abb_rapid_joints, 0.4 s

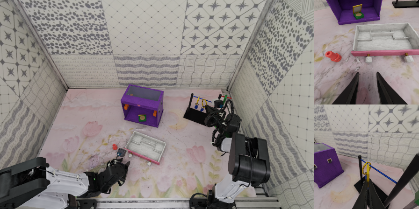R joints -15 95 33 56 -35 -5, 432 -327 180, 94 32 -10, 33 -95 2, 4. L joints -65 80 12 22 -34 -26, 196 100 36, 74 -30 -60, -40 -92 -3, 39. Camera -117 -56 884, 63 -1 -78, -1 -100 1
T_ROB_R: MoveAbsJ [-15.1,94.8,32.9,55.9,-34.5,-5.2], vmax, fine, tool0;
T_ROB_R: g_MoveTo 4.0;
T_ROB_L: MoveAbsJ [-65.3,79.5,11.9,22.3,-34.0,-25.8], vmax, fine, tool0;
T_ROB_L: g_MoveTo 39.0;

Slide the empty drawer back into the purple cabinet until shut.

T_ROB_R: MoveAbsJ [-15.1,96.1,33.5,55.5,-31.0,-4.4], vmax, fine, tool0;
T_ROB_R: g_MoveTo 0.0;
T_ROB_L: MoveAbsJ [-65.1,78.1,11.8,23.8,-33.6,-25.7], vmax, fine, tool0;
T_ROB_L: g_MoveTo 40.4;
